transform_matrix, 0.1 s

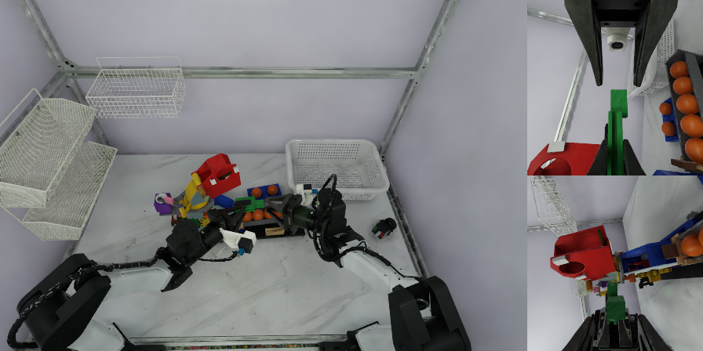R 339 -75 221, 49 85 -20, -16 -14 -98, 39. L 329 3 215, 70 -71 -1, -16 -15 -98, 12. Camera -120 -41 891, 65 -2 -76, -2 -100 1
right matrix: 0.856 -0.158 0.492 0.339 -0.513 -0.141 0.847 -0.075 -0.064 -0.977 -0.202 0.221; gripper: 0.039
left matrix: -0.693 -0.164 0.702 0.329 -0.686 -0.148 -0.712 0.003 0.220 -0.975 -0.010 0.215; gripper: 0.012

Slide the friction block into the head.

right matrix: 0.866 -0.165 0.473 0.337 -0.496 -0.151 0.855 -0.074 -0.070 -0.975 -0.212 0.222; gripper: 0.040
left matrix: -0.707 -0.170 0.686 0.326 -0.672 -0.137 -0.728 0.001 0.218 -0.976 -0.017 0.213; gripper: 0.000
